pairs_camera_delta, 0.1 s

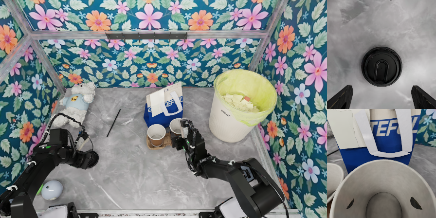R 76 107 908, -34 -48 81, 93 -27 23, 76. L -376 226 872, 12 28 95, 95 26 -20, 86. Camera 895, 0 -62 -78

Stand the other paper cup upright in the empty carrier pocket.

R: position x=+0 y=+0 z=+0 rotation rx=+0.1 ry=+0.0 rz=+0.0 grip=-2 | L: position x=+0 y=+0 z=+0 grip=-1
